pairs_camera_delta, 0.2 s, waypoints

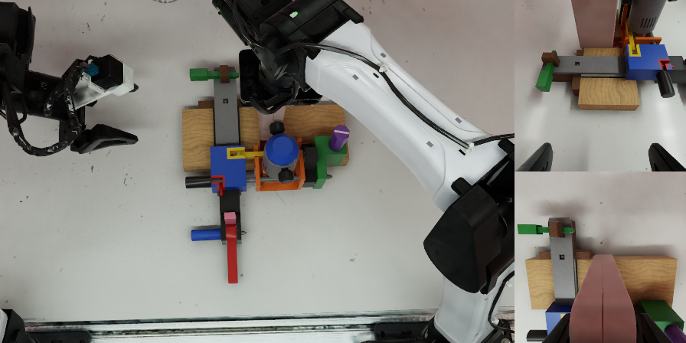R 25 -113 775, -5 7 100, 100 -4 6, 55. L -185 -84 805, 79 13 60, 8 95 -31, 76. Camera 854, 4 -31 -95

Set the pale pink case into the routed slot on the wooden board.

R: position x=+0 y=-3 z=-6 rotation rx=+0.5 ry=-0.1 rz=+0.6 grip=+1 | L: position x=+0 y=+0 z=+0 rotation rx=+0.0 ry=+0.1 rz=+0.0
